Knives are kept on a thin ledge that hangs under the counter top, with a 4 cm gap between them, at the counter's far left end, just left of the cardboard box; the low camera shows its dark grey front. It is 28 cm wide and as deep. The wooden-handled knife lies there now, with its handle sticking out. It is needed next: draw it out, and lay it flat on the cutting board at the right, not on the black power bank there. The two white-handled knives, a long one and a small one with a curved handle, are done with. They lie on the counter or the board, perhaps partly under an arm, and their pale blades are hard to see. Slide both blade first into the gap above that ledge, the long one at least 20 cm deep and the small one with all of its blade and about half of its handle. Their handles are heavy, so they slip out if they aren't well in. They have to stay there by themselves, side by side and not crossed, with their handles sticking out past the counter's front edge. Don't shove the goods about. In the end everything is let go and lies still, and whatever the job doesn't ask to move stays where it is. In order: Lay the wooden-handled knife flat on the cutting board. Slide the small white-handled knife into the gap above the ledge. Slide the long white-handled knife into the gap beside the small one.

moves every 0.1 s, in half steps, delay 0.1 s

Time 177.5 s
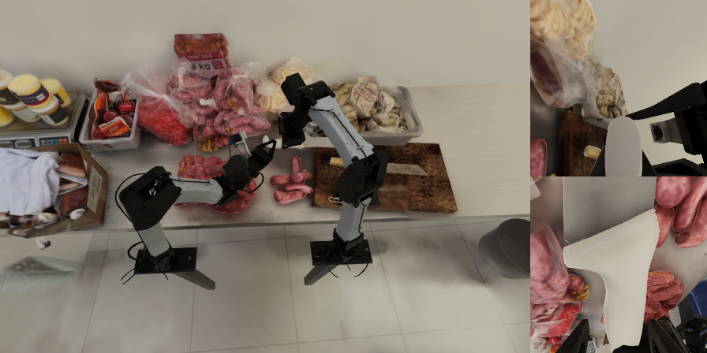C561 R513672381469594513517518403051 L506673381560498580531409474020

R521482489494498498500 L500508500
R517494489492498496500 L500508500
R511506491492498496500 L500508500
R506508494494498498500 L500508500
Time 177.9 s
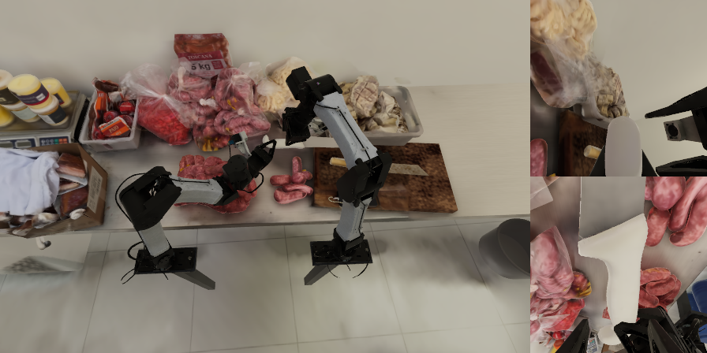C561 R515667380469594513516519403051 L506673381560498580531409474019

R506508496494498498500 L500506500
R504510498494498498500 L498504500
R504508498 L498504500
R502508498 L498504498
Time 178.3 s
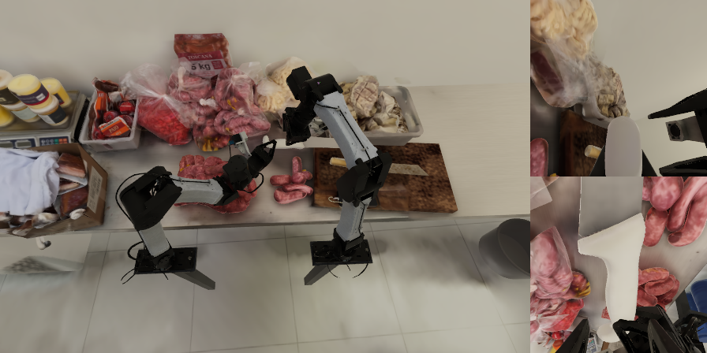C561 R515667380469594512517518403051 L506674381560498580532409474019

R502508500
R502504500
hold
hold
